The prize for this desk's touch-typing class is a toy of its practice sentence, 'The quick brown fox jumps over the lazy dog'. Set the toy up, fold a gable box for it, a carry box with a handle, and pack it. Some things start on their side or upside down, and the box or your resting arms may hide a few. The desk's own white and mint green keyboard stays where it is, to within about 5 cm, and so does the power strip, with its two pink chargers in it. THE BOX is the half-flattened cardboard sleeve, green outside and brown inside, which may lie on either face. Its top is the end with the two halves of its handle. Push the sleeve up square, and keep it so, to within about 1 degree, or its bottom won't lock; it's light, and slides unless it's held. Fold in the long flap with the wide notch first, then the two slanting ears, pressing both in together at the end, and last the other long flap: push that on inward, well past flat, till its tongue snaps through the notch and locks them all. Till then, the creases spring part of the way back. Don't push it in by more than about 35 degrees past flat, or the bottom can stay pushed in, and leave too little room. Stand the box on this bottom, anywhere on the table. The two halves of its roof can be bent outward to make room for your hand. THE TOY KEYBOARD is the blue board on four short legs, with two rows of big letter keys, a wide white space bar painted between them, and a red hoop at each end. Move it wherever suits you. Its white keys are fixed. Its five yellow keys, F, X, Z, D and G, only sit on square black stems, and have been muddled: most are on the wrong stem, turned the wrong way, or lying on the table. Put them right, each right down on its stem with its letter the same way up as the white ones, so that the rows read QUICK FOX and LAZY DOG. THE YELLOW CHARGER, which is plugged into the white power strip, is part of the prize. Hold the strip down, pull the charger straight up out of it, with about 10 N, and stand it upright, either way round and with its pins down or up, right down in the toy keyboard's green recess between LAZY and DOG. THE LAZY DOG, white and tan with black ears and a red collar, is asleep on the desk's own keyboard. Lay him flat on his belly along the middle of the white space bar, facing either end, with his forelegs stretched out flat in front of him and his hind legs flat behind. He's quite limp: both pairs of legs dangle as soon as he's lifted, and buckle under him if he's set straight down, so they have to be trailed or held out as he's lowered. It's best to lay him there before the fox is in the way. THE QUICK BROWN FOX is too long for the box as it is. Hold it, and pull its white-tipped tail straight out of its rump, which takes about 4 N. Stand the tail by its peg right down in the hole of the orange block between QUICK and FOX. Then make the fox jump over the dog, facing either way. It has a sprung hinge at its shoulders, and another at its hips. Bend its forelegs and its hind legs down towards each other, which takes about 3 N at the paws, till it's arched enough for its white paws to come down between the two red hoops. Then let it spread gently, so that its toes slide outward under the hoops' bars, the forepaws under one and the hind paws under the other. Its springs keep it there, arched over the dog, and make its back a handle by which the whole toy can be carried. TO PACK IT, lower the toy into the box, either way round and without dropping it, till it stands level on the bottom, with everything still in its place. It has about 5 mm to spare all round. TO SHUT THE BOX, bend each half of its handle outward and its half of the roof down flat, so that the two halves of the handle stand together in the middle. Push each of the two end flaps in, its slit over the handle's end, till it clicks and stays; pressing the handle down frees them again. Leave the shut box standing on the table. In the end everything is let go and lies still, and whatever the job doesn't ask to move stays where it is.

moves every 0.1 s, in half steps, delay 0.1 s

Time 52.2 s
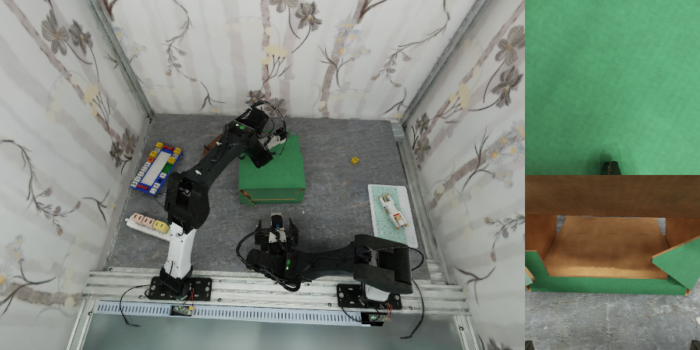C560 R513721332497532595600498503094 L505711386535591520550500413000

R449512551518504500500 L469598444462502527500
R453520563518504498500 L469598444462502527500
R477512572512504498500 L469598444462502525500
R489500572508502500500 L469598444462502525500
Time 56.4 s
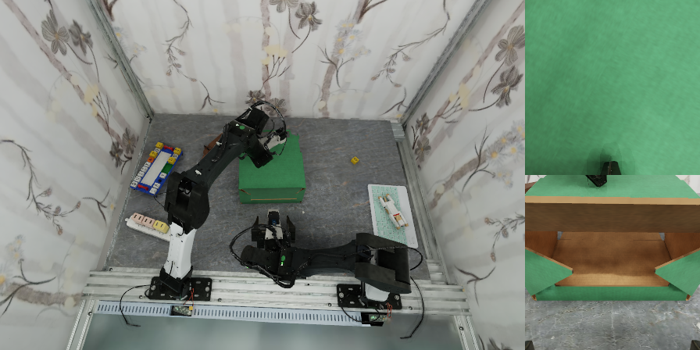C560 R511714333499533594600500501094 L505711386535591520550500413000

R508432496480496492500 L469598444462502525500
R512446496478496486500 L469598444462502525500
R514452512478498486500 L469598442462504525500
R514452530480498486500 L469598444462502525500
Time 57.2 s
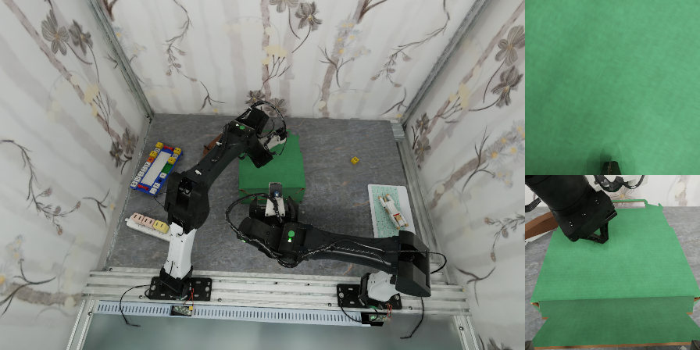C560 R511690340500542591600501499094 L505711386535591520550500413000

R489532544494492496500 L469598444462502525500
R479554534494490498500 L469598444462502525500
R478580512494492498500 L463606441460502527500
R484600490494494496500 L457616441456502529500
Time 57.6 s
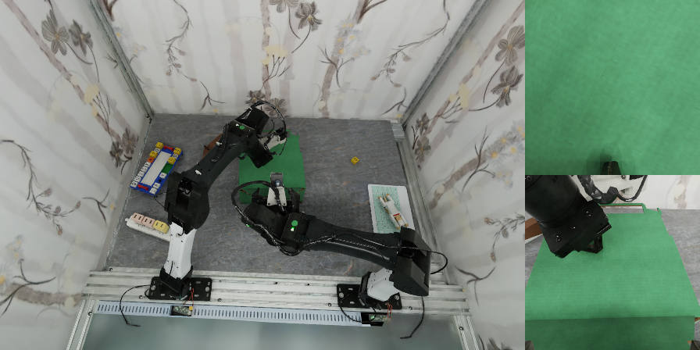C560 R512691346501543590600500499094 L505711386535591520550500413000

R486608474494494496500 L451624439454502531500
R486582480496494498500 L451622437454502531500
R486554490 L451622437454502531500
R488532500 L451622437455502533500
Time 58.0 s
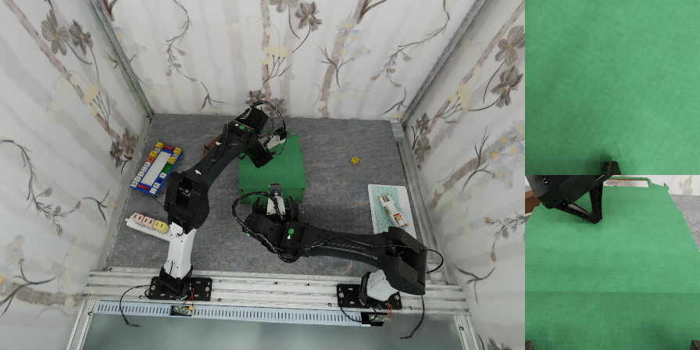C560 R512702344500545589600497501094 L505711386535591520550500413000

R490528502 L451622437457502533500
R494530500 L451622437457502533500
R496530500 L451622437457502533500
R496532500 L451622437455502533500
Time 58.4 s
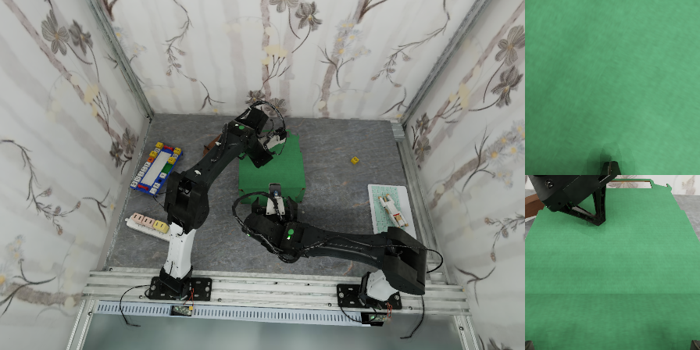C560 R512702344499544590600499501094 L505711386536591520550500413000

R496532500 L451622437455502533500
R496532500 L453622437455502533500
R496532500 L451622437455502533500
R496532500 L451622437455502533500
R498530498 L451622437455502533500
R498520498 L453622437455502533500
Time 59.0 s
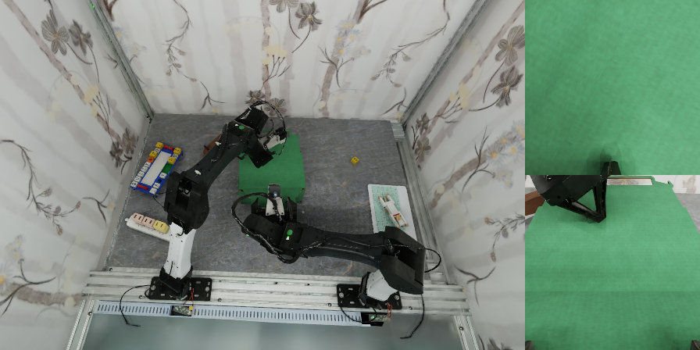C560 R511704344499545590600498501094 L505711386536591520550500413000

R500500500500500500500 L500500500500500500500
R500500500
L498504498
L496506496
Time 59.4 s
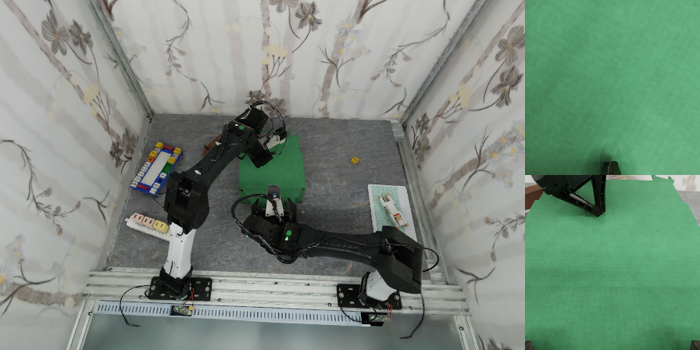C560 R511705344500545589600498501094 L505711386536591520550500413000

L496508496492500510500
L496508496488500518500
L496510498484500524500
L498520492480502528500
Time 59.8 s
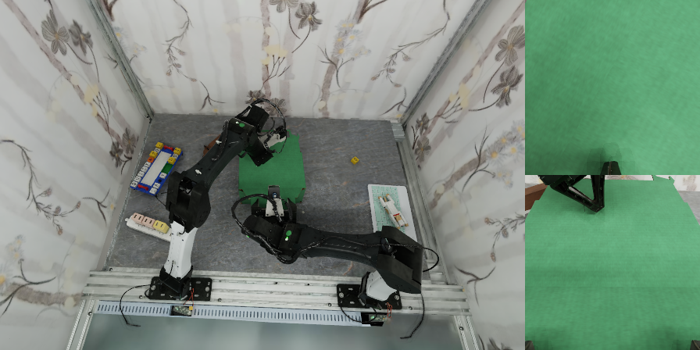C560 R511706344500545589600498501094 L505709388533592520551501414000

L488544474474502528500
L483562458470502526500
L479572448470502524500
L481570454472502522500
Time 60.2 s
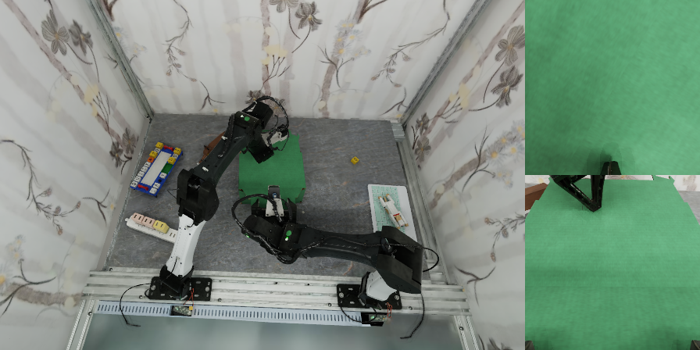C560 R511706344500545589600498501094 L503711389524596515552500414000

R498524494 L479582452468502524500
R498548488500500498500 L475596446464502527500
R496568490 L471602442462502529500
R494576496 L469610438459502533500
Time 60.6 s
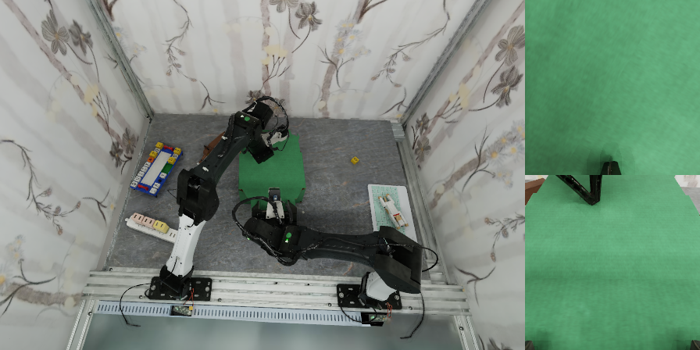C560 R512710343500545589600498502094 L503711389524596515552500414000

R494572512 L465618435457502535500
R494566524 L461624431453502537500
R492542522 L461624431453502537500
R494520518 L463624431453502535500
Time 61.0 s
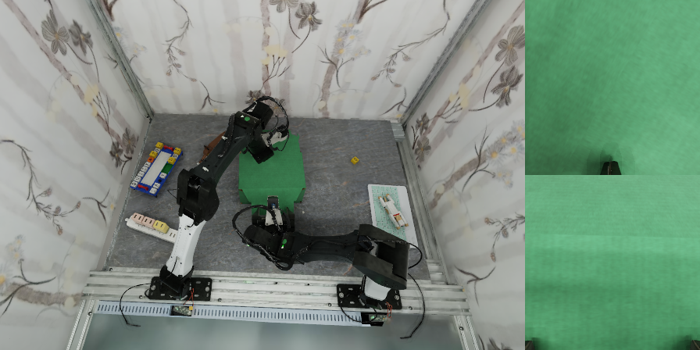C560 R511722343500545589600496502094 L503711389524596515552501414000

R494504512 L463624431453502535500
R496504510 L463624431453502535500
R500506508 L463624431453502535500
R500506508 L463624431453502535500
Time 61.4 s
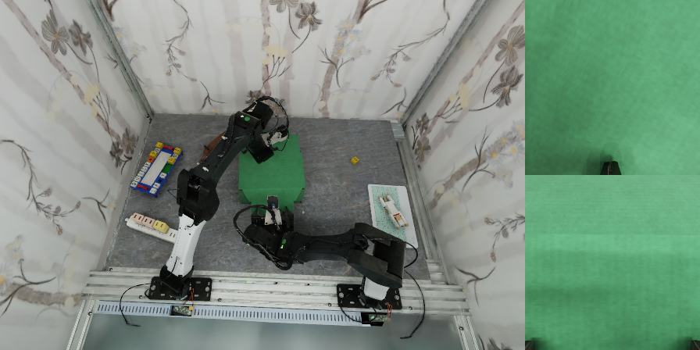C560 R511722344499544590600499502094 L503711389524596515552501415000

R502508508 L463624431453502535500
R502508508 L463624431453502535500
R502508506 L463624431453502535500
R502508506 L463624431453502535500
R502508506 L463624431453502535500
R502508506 L463624431453502535500
R500508506 L463624431453502535500
R500500500500500500500 L500500500500500500500
R500500500
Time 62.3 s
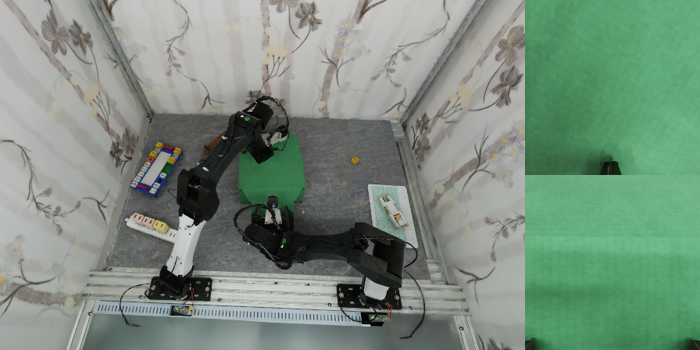C560 R511722344499544590600498501094 L503711389524596515552501415000

L500504498
L502506492
L496522486492500508500
L490538478486500512500
L484554472480500514500
L479570464474500518500
R500522516498500498500 L475584458470500522500
R498542532 L469600452464500527500
R499556552 L469602452464500527500
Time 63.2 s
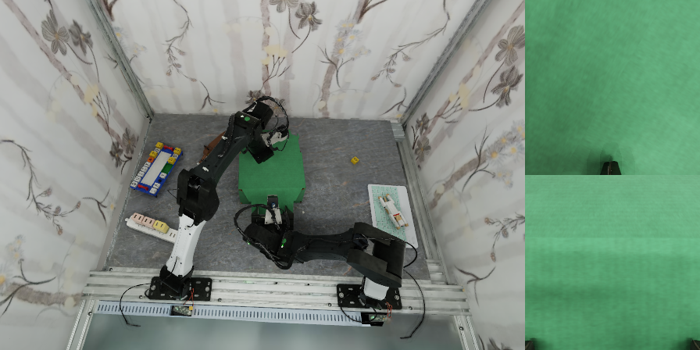C560 R511723345499544590600499501094 L503711389524596515552501415000

R501558564 L467604451464500527500
R499538546 L469604446462500527500
R494518526 L471604440460502527500
R494504526 L473604440458502527500
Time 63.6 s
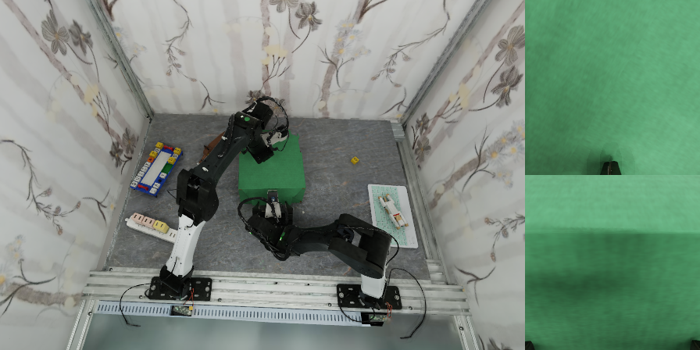C560 R512731353501545589600497500094 L503711389524596516552501415000

R497498540502500502500 L473604438458502527500
R499494552504502504500 L475602438458502525500
R499490554504504506500 L475600438458502525500
R493482546506504508500 L475598440458502525500
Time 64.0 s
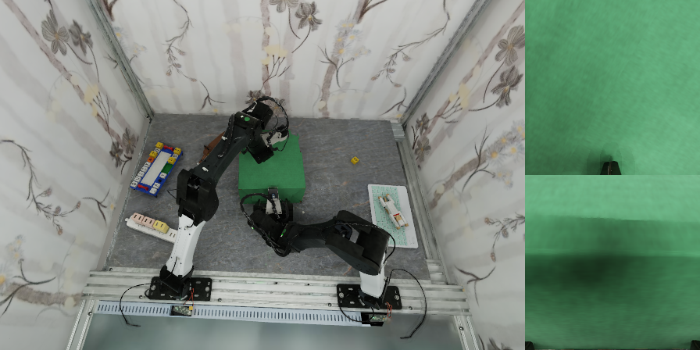C560 R513733357501545589600496501094 L503711389524596516552501415000

R487474540506502508500 L473598440460502525500
R489470542508504510500 L473598440460502525500
R489468546508506512500 L473600440460502525500
R489466544510506512500 L473600440460502525500
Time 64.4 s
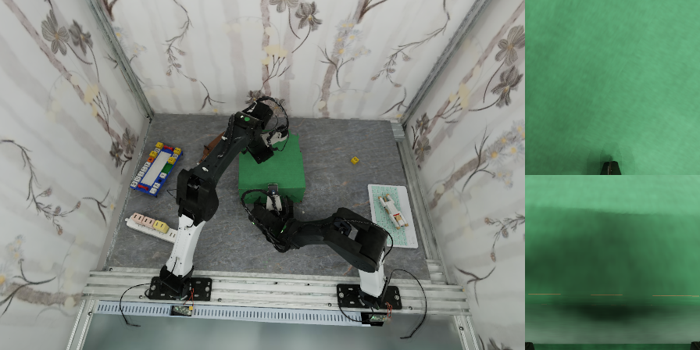C560 R513733360501546589600495501094 L503711389524596516552501415000

R489466544510506512500 L473600440458502525500
R489464546510504512500 L473600440458502525500
R489464544510504512500 L473598438458502525500
R489464538508504512500 L473598438458502525500
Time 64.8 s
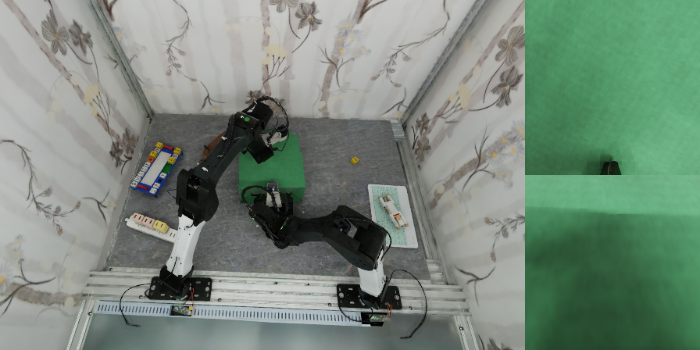C560 R513733363502546589600495501094 L503711389524596516552501415000

R488466532508504512500 L473600438458502525500
R488468528508504512500 L473600438458502525500
R488470526508504510500 L473598438458502525500
R488468526508504510500 L473600438458502525500
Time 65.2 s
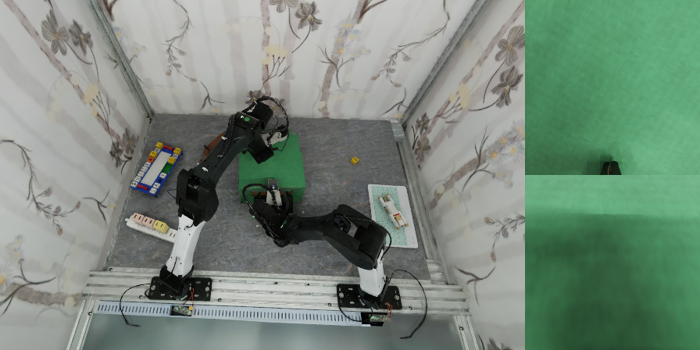C560 R513732364502546589600496501094 L503711389524596516552501415000

R488468526508504510500 L473600438458502525500
R488470526508504510500 L473600438458502525500
R488468526508504512500 L473600438458502525500
R488468526508504510500 L473598438458502525500
R488468526508504510500 L473600438458502525500
R488468526508504512500 L473600438458502525500
R488470526508504510500 L473598438458502525500
R488468526508504510500 L473598438458502525500
R488468526508504510500 L473600438458502525500
R488468526508504510500 L473598438458502525500
R488468526508504512500 L473600438458502525500
R488468526508504510500 L473600438458502525500
R488470522508504510500 L473600438458502525500
R490472518508504510500 L473598438458502525500
R490472518508504510500 L473600438458502525500
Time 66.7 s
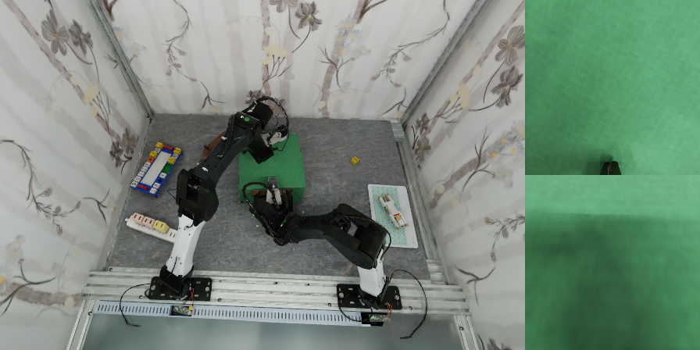C560 R513732365502546589600496500094 L503711389524596516552501415000

R490472518508504510500 L473598438458502525500
R490472518508504510500 L473600438458502525500
R490472518508504510500 L473600438458502525500
R490474516508504510500 L473598438458502525500
R490476510508502510500 L473598438458502525500
R492482506506502508500 L473600438458502525500
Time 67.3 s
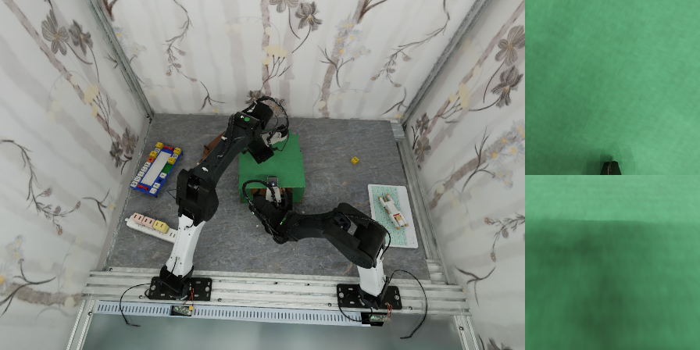C560 R512731366502545589600496500094 L503711389524596516552501415000

R494484504506502508500 L473598438458502525500
R494484504506502508500 L473600438458502525500
R490492492502500506500 L471598444462500527500
R488498480500496502500 L467596451466498527500
R487500460 L467596451464498527500
R487500442498496502500 L469596450464500527500
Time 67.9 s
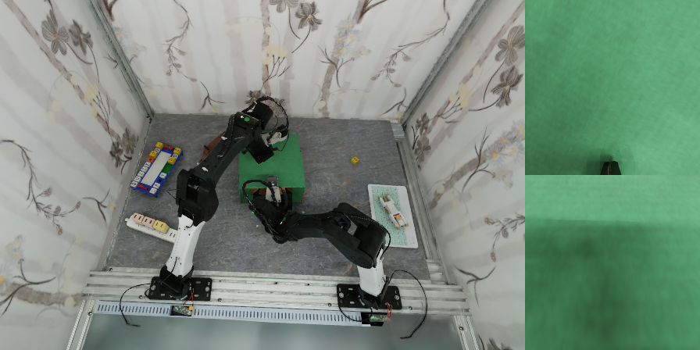C560 R512731366502545589600496500094 L503711389524596516552502415000

R493498424 L469596450464500527500
R503498414 L469596448464500527500
R517492408 L469596448464500527500
R521488406498502494500 L469598448464500527500
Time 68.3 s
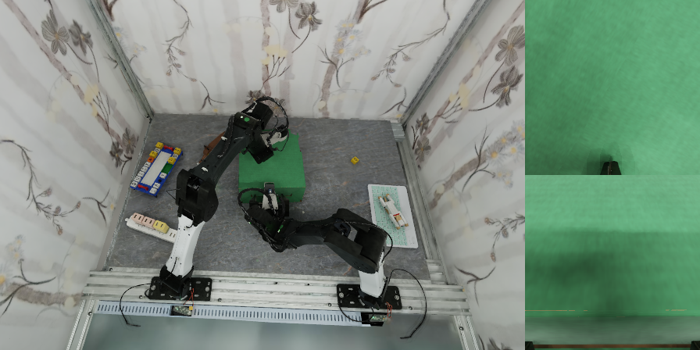C560 R508729358498544590600500502094 L503711389524596517552502415000

R527490406498500490500 L469598448464500527500
R529496412498500488500 L469598450464500527500
R535502423498502486500 L469596448464500527500
R535510445498502486500 L469596448464500527500
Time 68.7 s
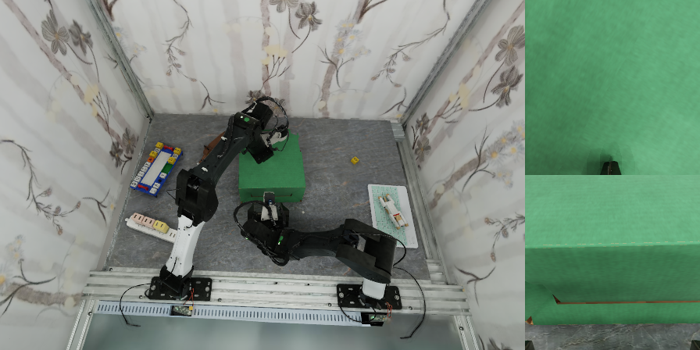C560 R507724348496542591600503502094 L503711389524596517552502415000

R535512451498502484500 L469598448464500527500
R535512453496502484500 L469596450464500527500
R531508452498500486500 L469596450464500527500
R527506454498498486500 L469596448464500527500
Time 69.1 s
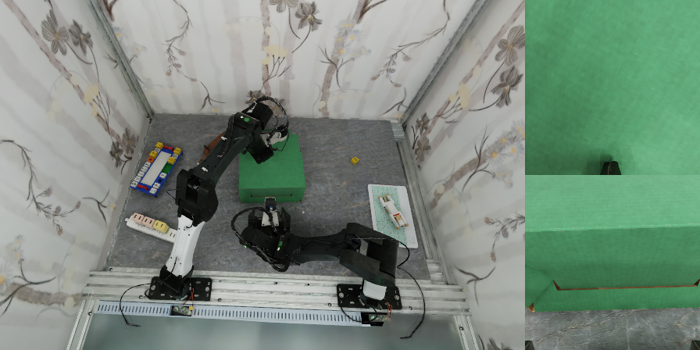C560 R508723343498541591600503501094 L503711389524596517552502415000

R527504458498498486500 L469596448464500527500
R529506460498500486500 L469598448464500527500
R527506460498498486500 L469598450464500527500
R525504462498498486500 L469598450464500527500
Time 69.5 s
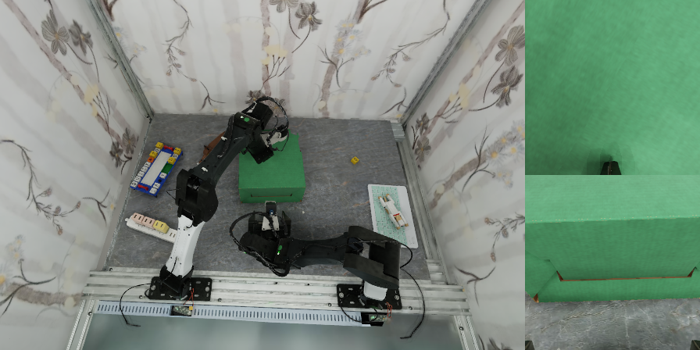C560 R508723340499541591600502501094 L503711389524596517552502415000

R526502468498498488500 L469598450464500527500
R526504474498498488500 L469596448464500527500
R524504478498498488500 L469596448464500527500
R522506480498498488500 L469598448462500527500
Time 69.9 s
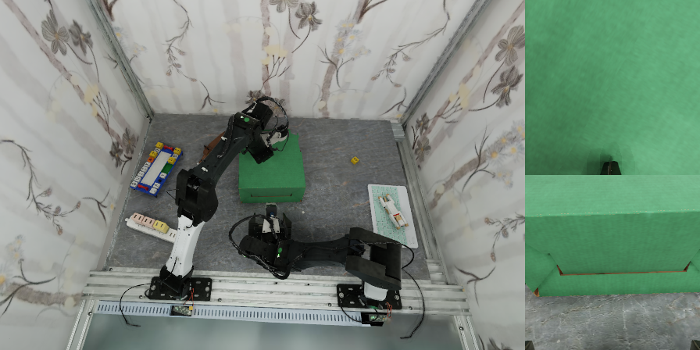C560 R508722338499541591600502500094 L503711389524596517552502415000

R522506480498498488500 L469596448462500527500
R522506480498498488500 L469596448464500527500
R522506480498498488500 L471596448464500527500
R520504480500498488500 L469598448464500527500
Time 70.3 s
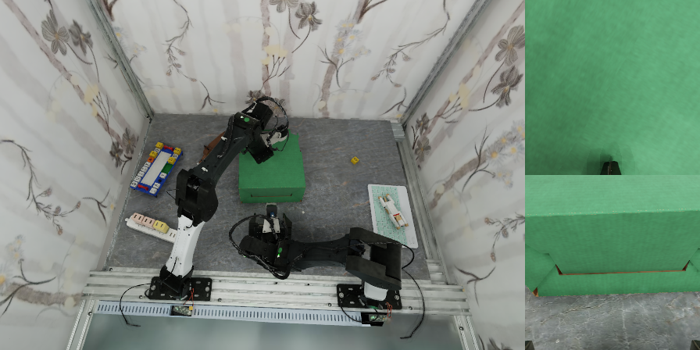C560 R509722338499541591600502500094 L503711389524596517552502415000

R520504480500498488500 L469596450464500527500
R520504480498496488500 L469598450462500527500
R520506480498496488500 L469598448462500527500
R520506480498496488500 L469596448464500527500
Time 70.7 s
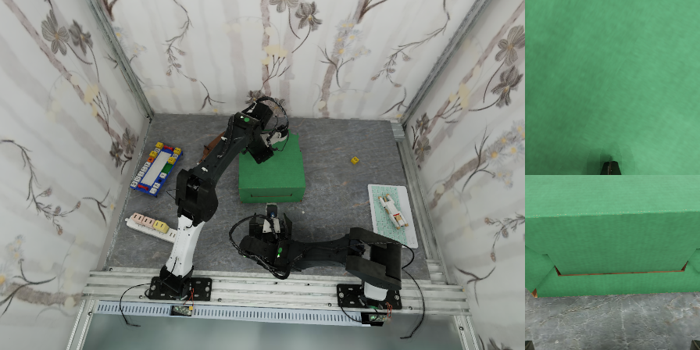C560 R509722338499541591600502500094 L503711389524596517552502415000

R520506480498496488500 L471596448464500527500
R518506480498496488500 L469596448464500527500
R520506480498496488500 L469598450462500527500
R520508482498498488500 L469598450462500527500
R520512484498498486500 L469596448464500527500
R520512484498498486500 L471596448464500527500
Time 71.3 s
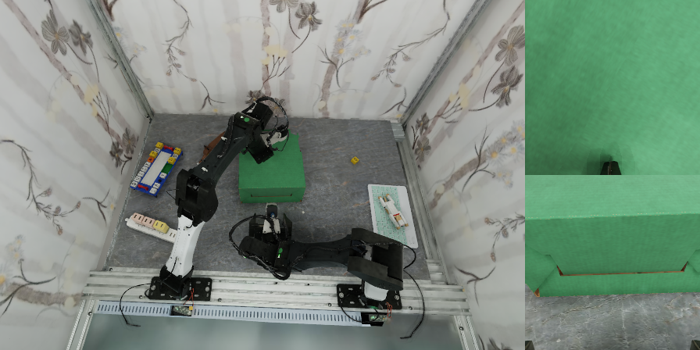C560 R509722337499541591600502500094 L503711389524596517552502415000

R518510484498498488500 L471598448462500527500
R518510484498498490500 L469596448464500527500
R516510486498498490500 L469596450464500527500
R516510486498498490500 L469598448462500527500
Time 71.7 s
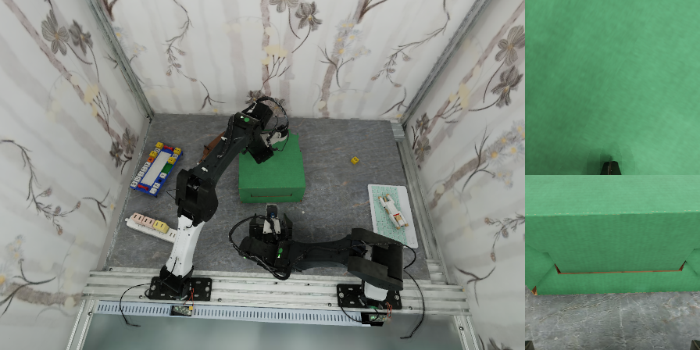C560 R509722337499541591600501500094 L503711389524596517552502415000

R516510486500498490500 L469598450464500527500
R516510486498498490500 L469596448464500527500
R516508486498498490500 L471596448462500527500
R528472502486498486460 L479572460472500518500
R540432519472498484460 L488546472482500512500
R545406533460496485460 L496520480488500508500
R549400541452494483460 L504492490496502502500
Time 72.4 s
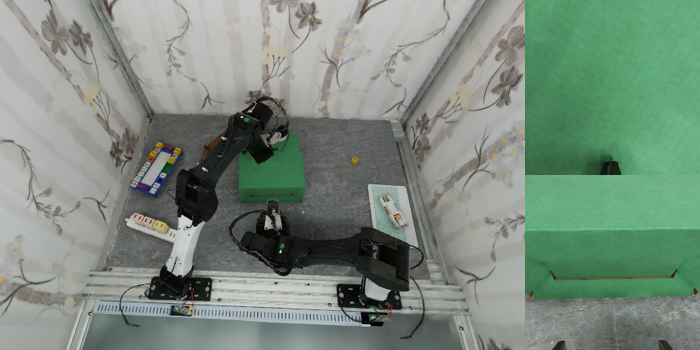C560 R511715340501546589600501499050 L503711389524596517552502415000

R554436531442488475460 L504460490
R558470521433482467474 L504428492
R560492515430480469492 L504444490
R556498513430478473500 L496488476486502506500
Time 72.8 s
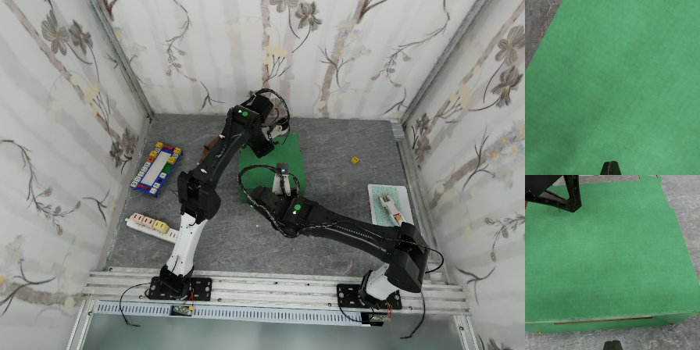C560 R517694353501561579600502497000 L504701391526594522553505415000

R548516509430476479500 L473516442470494506500
R542532505430476485500 L465508435464486497500
R532542490440478487500 L469494436468484492500
R530542494440478495500 L465452443476478480500
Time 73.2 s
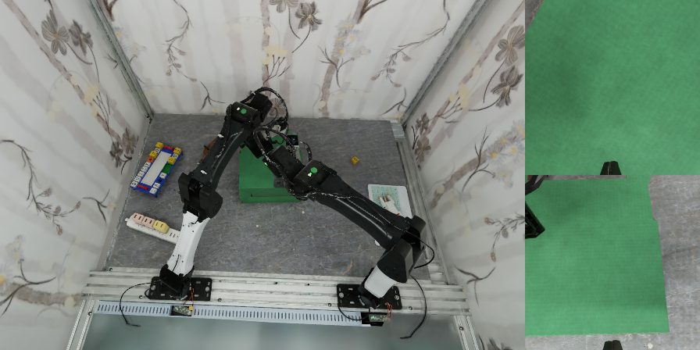C560 R525688362500578563600500500000 L501702386523597512556497417000

R528538500440476503500 L463430443480474472500
R532538514438478513500 L461442441476470470500
R536544519438478517500 L463458451474468470500
R528556514438476525500 L470484468474466468500
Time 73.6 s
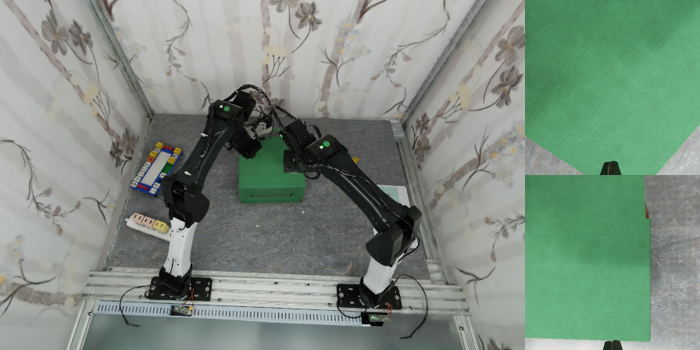C560 R531688370494589545600505504000 L492695379530595507567484427000

R520564510440474529500 L474502478472466468500
R516574506447474537500 L476512486474466468500
R512576508451476541500 L480510492478466468500
R498558492463478533500 L494498494486478474500
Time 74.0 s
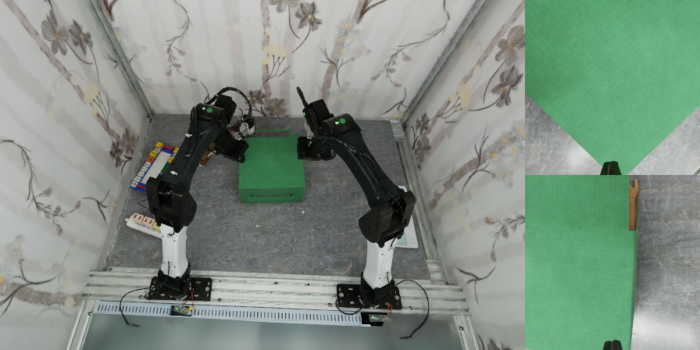C560 R539696379479594526598520506000 L484698376540592500577467446000

R492560496469480536500 L498502502488478474500
R492562502473480540500 L496514510488478474500
R490558502477482538500 L494518506488480476500
R500580510477486538500 L490522510488478478500
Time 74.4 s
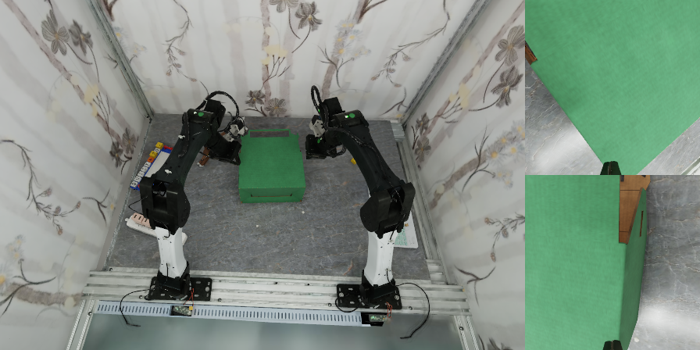C560 R543702384464592516593535508000 L480702377548588499580456460000

R498590508477486540500 L492520514488478476500
R492586508481486540500 L494518512490480476500
R492590510483488540500 L492530520490478476500
R492590510487488540500 L492542526488478476500
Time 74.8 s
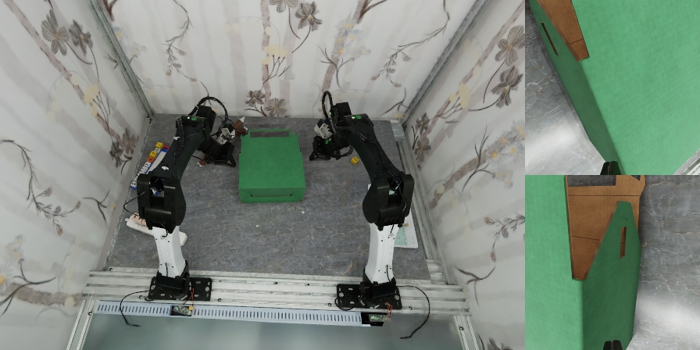C560 R547713389451587510587549507000 L476709379554584499581448474000

R490586508487488540500 L494546528488480476500
R486568502489488534500 L500538526490486480500
R482544490488490526500 L504546522488488482500
R476524480490490520500 L506546516488490484500
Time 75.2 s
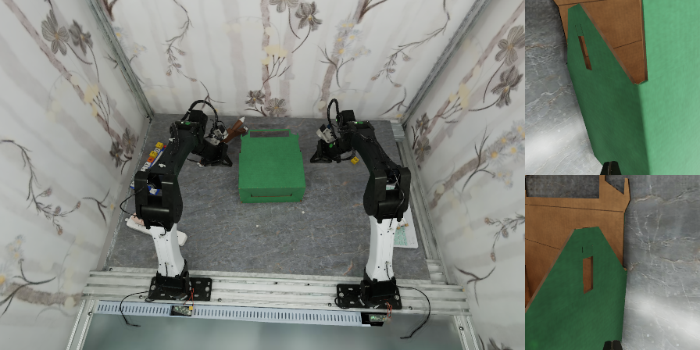C560 R550724394440580508580559507000 L473714384560580503580442484000

R476514474488492516500 L504546512488490484500
R478516472488494514500 L502540512488492486500
R480518470486494512500 L504536510488494486500
R480518468484494512500 L506532508490494488500
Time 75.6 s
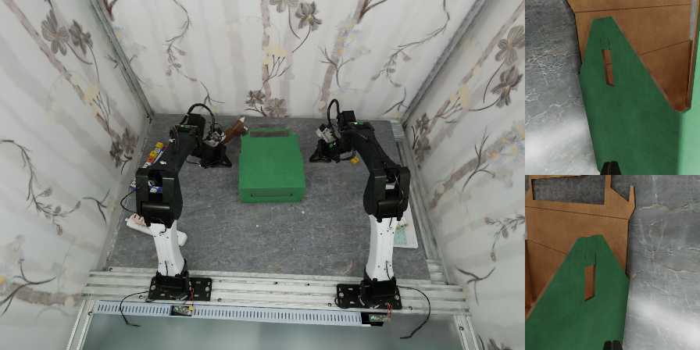C560 R549725395438578509579561509000 L472720386562578505578438490000

R482514470486494512500 L506530504490496488500
R482514470486494512500 L506528502490496488500
R482514470486494512500 L506528502490496488500
R482514470484494510500 L506530500488496490500
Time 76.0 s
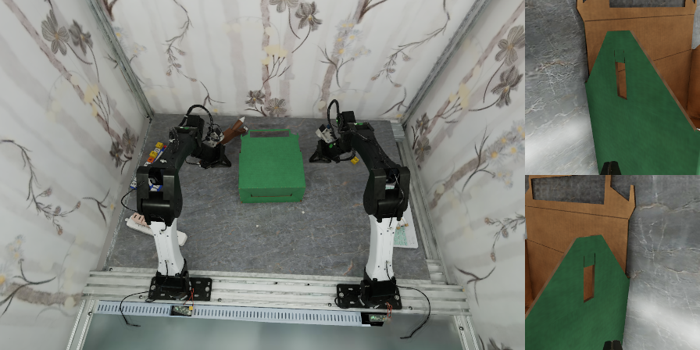C560 R549725395438578509578562509000 L471722388564577506577436494000

R482514468484494510500 L508526496488498490500
R482514470484494510500 L508520494490500492500
R482514470484494510500 L510516494492502492500
R482514470484494510500 L510516492492502492500
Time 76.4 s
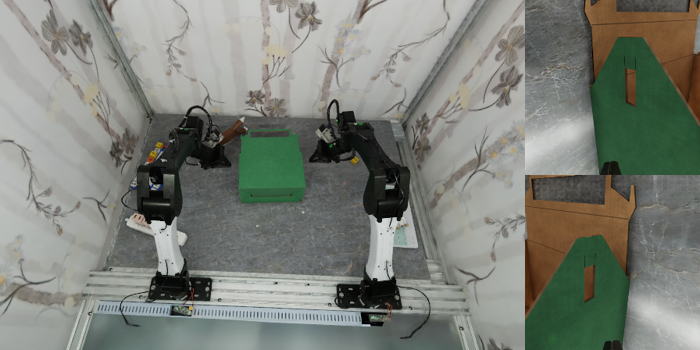C560 R549725395438578509578562509000 L471724389565576507576435496000

R482514470484494510500 L510516492492502492500
R482514470484494510500 L510516490490502492500
R484514472486496510500 L508516490490502492500
R488514478488496506500 L508514490490502492500
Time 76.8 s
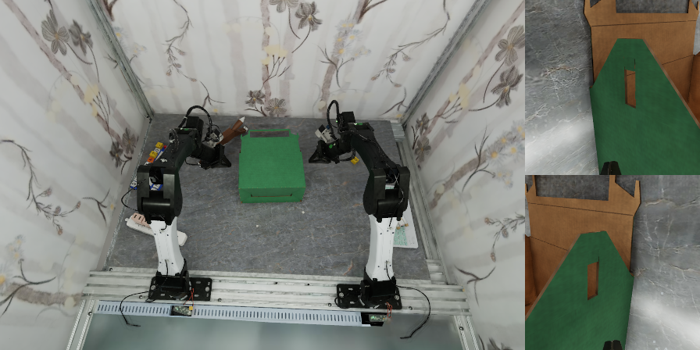C560 R548725394436576507577564509000 L471724389565576507576435496000

R492510484492498504500 L508516490490502494500
R494508488494498502500 L508516490490502494500
R496508490 L510516490490502494500
R496508490 L510516490490502494500
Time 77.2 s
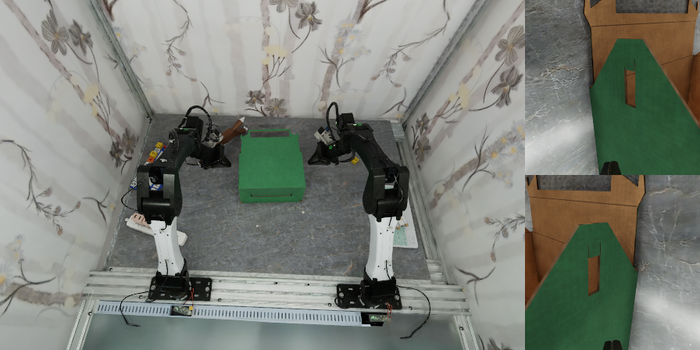C560 R547726393434575505576565508000 L471724389565576507576435496000

R496508492 L510516490490502494500
R496508490 L510516490490502494500
R496508492 L510516490490502494500
R496508492 L508514490492502494500
R496508492 L506506492494502496500
R496508492 L504500494
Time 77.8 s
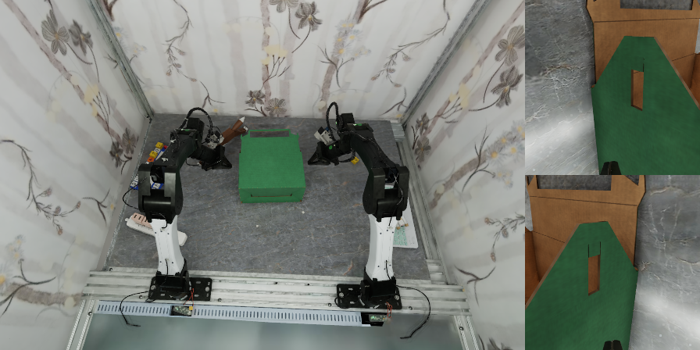C560 R547726393434575504575565508000 L471726389566575505575434497000

R496508492 L504498494
R498508492 L504498494
R498508492 L504498496
R498508492 L504500496
R498508492 L502500496
R498508492 L502498496
R498508492 L504498496
R498506494 L504498496
R498504496 L504500496
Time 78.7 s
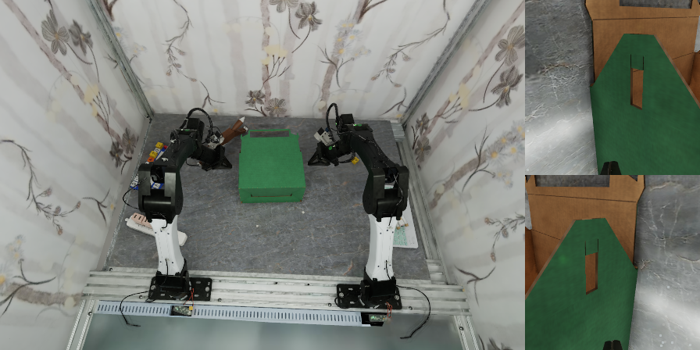C560 R547726392434575503575565507000 L471726389567575504575433498000

L502498496
L502498496
R486512496 L516508498
R472524494500502500500 L530518500498504498500
R462524497 L542522499
R458512503 L546522499
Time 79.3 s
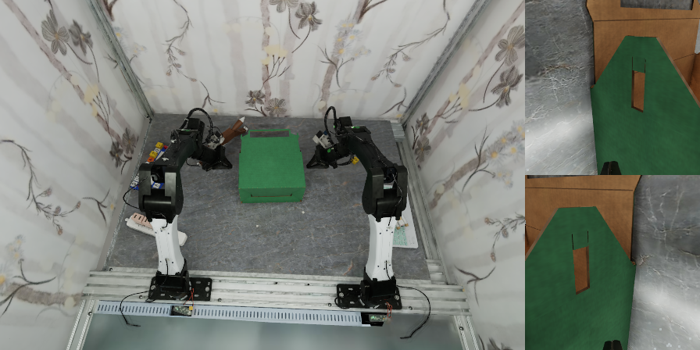C560 R546730390434575500575566505000 L472727389567574504575433498000

R470492514508504502500 L540514499
R478484516508504504500 L532502502502504496500
R484480512506502506500 L526498502502504494500
R482478508506500506500 L526496498502504494500
